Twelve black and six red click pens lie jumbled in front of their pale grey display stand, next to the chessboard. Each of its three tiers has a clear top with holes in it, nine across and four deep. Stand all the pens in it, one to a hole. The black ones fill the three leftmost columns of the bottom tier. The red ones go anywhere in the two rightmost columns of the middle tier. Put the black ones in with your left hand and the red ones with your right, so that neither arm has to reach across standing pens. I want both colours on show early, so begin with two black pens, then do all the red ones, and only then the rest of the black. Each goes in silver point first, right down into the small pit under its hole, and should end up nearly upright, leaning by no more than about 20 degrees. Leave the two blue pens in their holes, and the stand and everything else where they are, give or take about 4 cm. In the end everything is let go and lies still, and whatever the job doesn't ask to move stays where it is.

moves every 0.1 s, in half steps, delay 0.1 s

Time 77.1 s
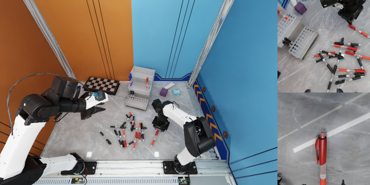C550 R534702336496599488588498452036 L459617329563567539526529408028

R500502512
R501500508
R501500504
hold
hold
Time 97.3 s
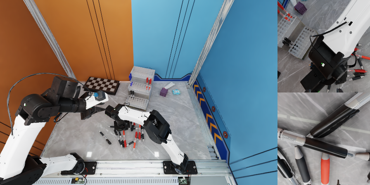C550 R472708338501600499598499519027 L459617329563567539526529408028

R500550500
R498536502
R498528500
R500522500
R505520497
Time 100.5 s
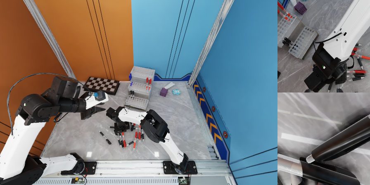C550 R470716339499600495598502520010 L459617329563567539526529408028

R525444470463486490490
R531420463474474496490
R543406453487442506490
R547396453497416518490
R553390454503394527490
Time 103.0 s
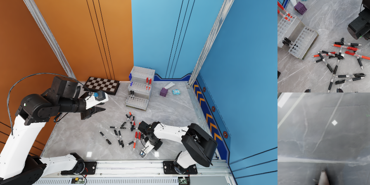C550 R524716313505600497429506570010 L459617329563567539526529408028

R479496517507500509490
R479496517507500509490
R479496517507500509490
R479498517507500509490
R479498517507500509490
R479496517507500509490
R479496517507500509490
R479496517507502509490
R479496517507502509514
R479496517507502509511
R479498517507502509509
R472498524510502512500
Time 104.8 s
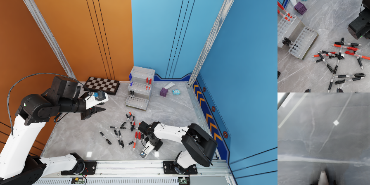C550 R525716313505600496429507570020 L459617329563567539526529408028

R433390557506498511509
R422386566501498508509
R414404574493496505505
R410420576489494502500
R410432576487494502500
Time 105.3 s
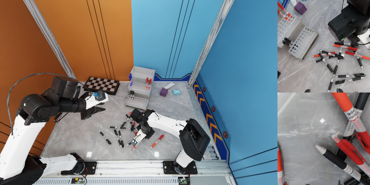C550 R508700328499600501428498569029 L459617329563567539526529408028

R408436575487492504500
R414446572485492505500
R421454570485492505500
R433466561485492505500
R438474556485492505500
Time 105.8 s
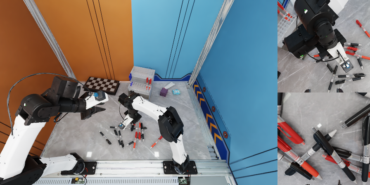C550 R488693349496600498426498567029 L459617329563567539526529408028

R447488546485492505500
R456498541485492507500
R474514520485494505500
R485524507487494504500
R493520491489496502500
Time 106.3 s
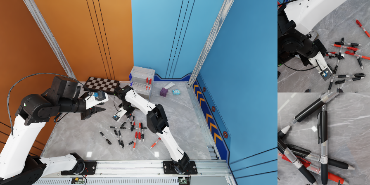C550 R478698363493600494424499565029 L459617329563567539526529408028

R490510488493496505500
R490498488495498507500
R490490490497498508500
R487482492499500508500
R487478494499500508500
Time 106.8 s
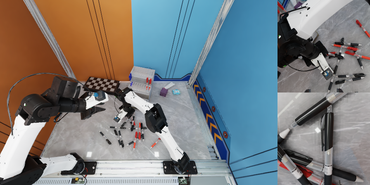C550 R479703362495599490423502564029 L459617329563567539526529408028

R489478492499500508500
R489476492499500508500
R491478494499500506500
R493478495
R496478497
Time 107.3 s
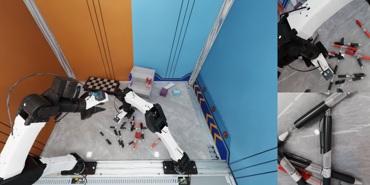C550 R478703362494599489423502564029 L459617329563567539526529408028

R498480500
R500482502
R500484502
R500488500
R500492500
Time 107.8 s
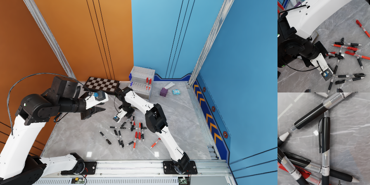C550 R477701362492599489423501564029 L459617329563567539526529408028

R500494500
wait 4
R500508502
R498516502500500502500
R496534501
R496552499502498502500
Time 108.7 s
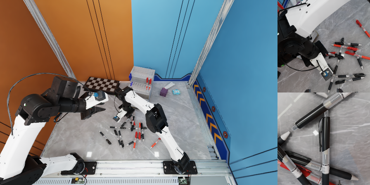C550 R477701361492599490423500564029 L459617329563567539526529408028

R494564501
R491566505
R488556510503500505500
R490552508
R493544505
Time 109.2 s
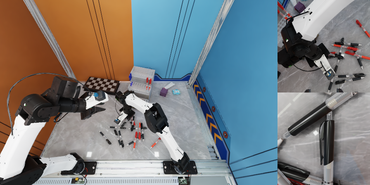C550 R478709361492599490423500564029 L459617329563567539526529408028

R496540501
R496532501
R498526500
R500526498
R501526496
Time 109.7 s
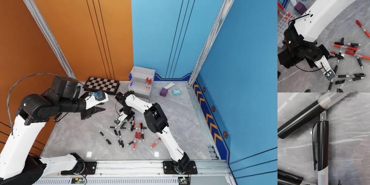C550 R477712362490599491423498564029 L459617329563567539526529408028

R501526496
R501522496
R501520496
R503518496
R503518496
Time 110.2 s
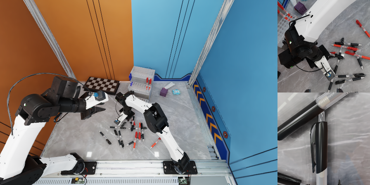C550 R477713362490599491423498564029 L459617329563567539526529408028

R503514496
R502512498
R502508498
hold
hold
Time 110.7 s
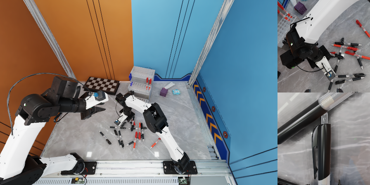C550 R477715362491599490423499564029 L459617329563567539526529408028

hold
hold
R500500500500500500477
R500500500500500500477
R500498500500500500490
hold
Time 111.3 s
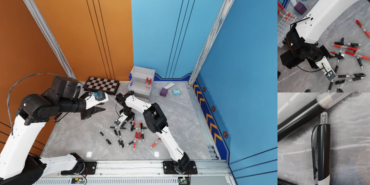C550 R477715362491599490423499564010 L459617329563567539526529408028

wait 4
R500492500
R500484500
R496464501500508500490
R491446503502516502490
R474444508504544503490
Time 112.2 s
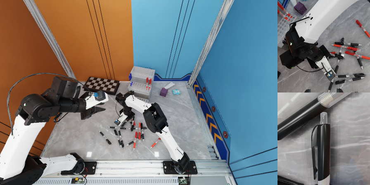C550 R477713362491599490424499565010 L459617329563567539526529408028

R462454506502570502490
R442466506501596506490
R430480506500614510490
R422494505496624513490
R415498512495628517490
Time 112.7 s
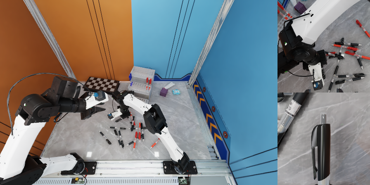C550 R469707362485599496460498592010 L459617329563567539526529408028

R408494517497614520490
R403488520499598520490
R411498519503568517490
R424514515506544513490
R452534510507526509490
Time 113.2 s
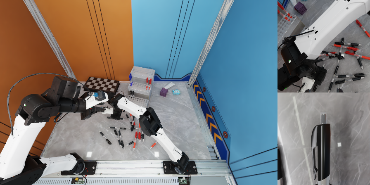C550 R454708362478597502517502599010 L459617329563567539525529408028

R467544513507516507490
R479532515509510506490
R481520517511506506490
R481506517511504506490
R483500515511502506490
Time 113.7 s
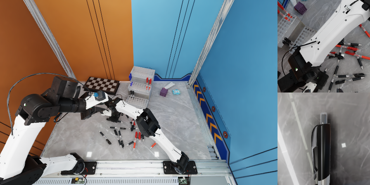C550 R452716362477597503525503597010 L459617329563567539525529408028

R483498515511502506490
R483500515511502504490
R485500514510502504490
R486500512510502504490
R488500508508500503490
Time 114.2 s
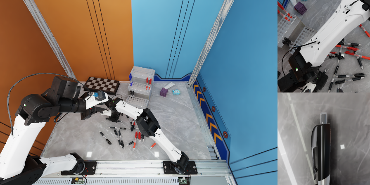C550 R450716363476597505525501597010 L459617329563567539525529408028

R493500505
hold
hold
hold
hold
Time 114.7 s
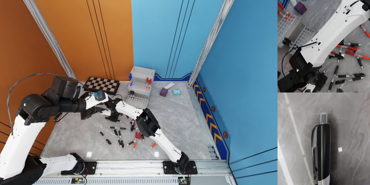C550 R449716364474596507525500597010 L459617329563567539525529408028

hold
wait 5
R502500498498500498514
R502500498498500498511
R501500496498500498509
R501500496
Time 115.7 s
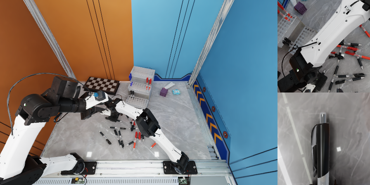C550 R449716364475596509526498597021 L459617329563567539525529408028

R501500496
hold
R500486500
R500472502
R513438504496512501500
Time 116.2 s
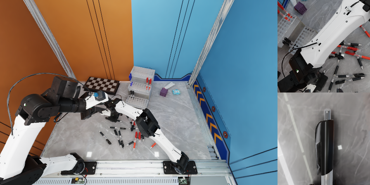C550 R450716363477597507525499597021 L459617329563567539525529408028

R526406504494524501500
R565388501486554500511
R602378497480580499511
R640372486476606498506
R657364486480622501500
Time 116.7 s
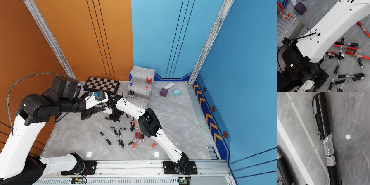C550 R459706359483599502546506588031 L459617329563567539525529408028

R664380482483628503500
R662404477486628502500
R663438471486622500500
R663458473486618498500
R663476463488616498500
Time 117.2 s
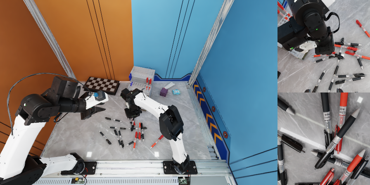C550 R491690352490599498594510533031 L459617329563567539525529408028

R660482457492612499500
R652494441494610497500
R641500433496610497500
R626514426496606497500
R617528423497604495500
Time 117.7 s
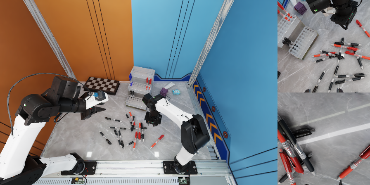C550 R524691338495599491594502465031 L459617329563567539525529408028

R586540440498584498500
R560550458502566498500
R529544487506540501500
R511534506510524502500
R501512518513514504500
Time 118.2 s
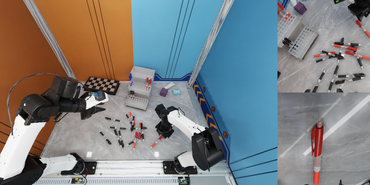C550 R539701324496599486571493430031 L459617329563567539525529408028

R501502518513510504500
R502500513510508504500
R505498507508506503500
R505498505508506503500
R505498505506506501500
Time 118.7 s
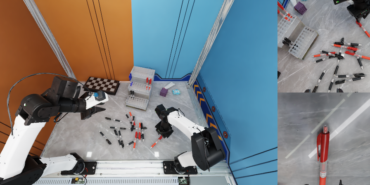C550 R538703326494599489569496427031 L459617329563567539525529408028

R503496505506504501500
R501494506
R501496504
hold
hold
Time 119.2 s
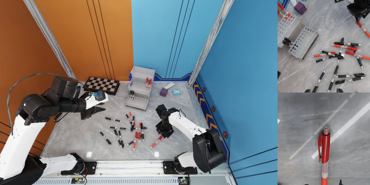C550 R538702327493599492567499426031 L459617329563567539525529408028

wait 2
R502510500
R502518500
R502538502500502500500
R501554506
R501562508
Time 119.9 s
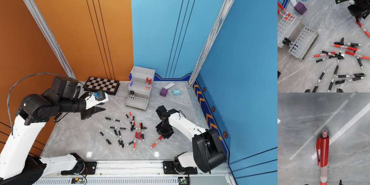C550 R539705326493599492567499426031 L459617329563567539525529408028

R498564510
R496550513
R496540513
R496528513
R496520510
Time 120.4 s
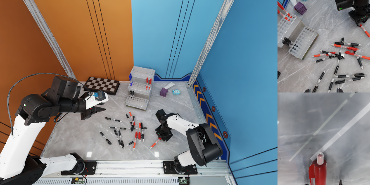C550 R539715326493599492566498425031 L459617329563567539525529408028

R497514506
R499510504
R500510502
R500510502
R500510502
R500508502
R500508500
R500508500
R500508500
R500508500
R500510500
R500510500
R500508500
R500508500498500500475
R500506500498500500475
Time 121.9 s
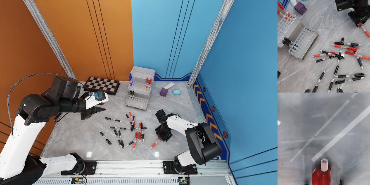C550 R539716327492599493566500425025 L459617329563567539525529408028

R503506494496500497488
R505506493494500497492
R506500491494500497492
R506496489495500495492
R498474502500496502490
R490452512505492507490
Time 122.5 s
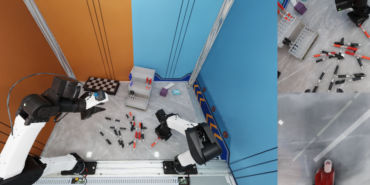C550 R538716328491599494566502425015 L459617329563567539525529408028

R459434560528474525490
R431420608553458544490
R412410643580440556490
R403402662597430559490
R405380664614422554490
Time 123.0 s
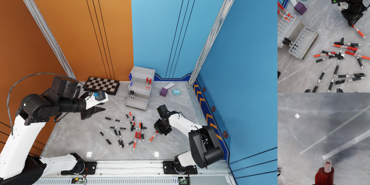C550 R532709340475596511575526439015 L459617329563567539525529408028

R407358661628418546490
R423340639632420535490
R434326623636422525490
R444312612637428516490
R449302605639432508490
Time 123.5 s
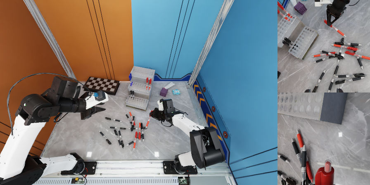C550 R522692365443567547577564501015 L459617329563567539525529408028

R454290600642436500490
R456276600647440493490
R465276587650444487490
R472282570649450483490
R488310559627462483490
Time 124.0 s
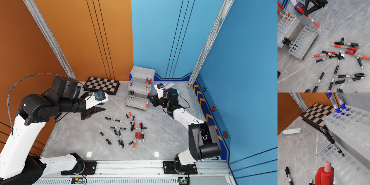C550 R516663385425527561566537565015 L459617329563567539525529408028

R501336553606472486490
R505372554579484491490
R507400556560490494490
R495448554539492497490
R488480555525492498490
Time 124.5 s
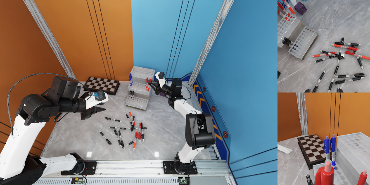C550 R518644399420504560560499580015 L459617329563567539525529408028

R485492540518492499490
R485490528516492499490
R488470510518492499490
R489452502522494500490
R490448498522494500490
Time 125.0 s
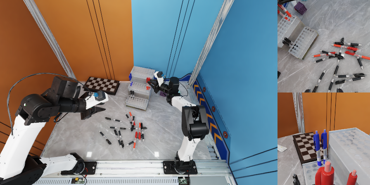C550 R518651407420505559560499580015 L459617329563567539525529408028

R490452496520494499490
R490452496520494499490
R490452496520494499490
R492458497518494501490
R496472497512496500490
